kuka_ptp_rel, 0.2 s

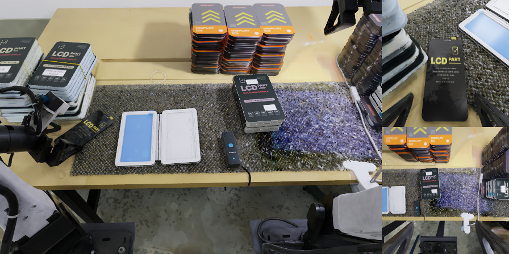R joints -13 78 98 -84 -7 -11, 275 -271 314, 46 2 -89, 0 -100 -3, 92. L joints 43 99 41 -29 45 85, 266 321 22, 51 -48 -71, -68 -73 1, 92. Camera -103 16 547, 60 -2 -80, -2 -100 0

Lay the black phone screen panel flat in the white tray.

L: PTP_REL {A1 0.06, A2 0.97, A3 -0.35, A4 1.11, A5 -0.01, A6 0.08}
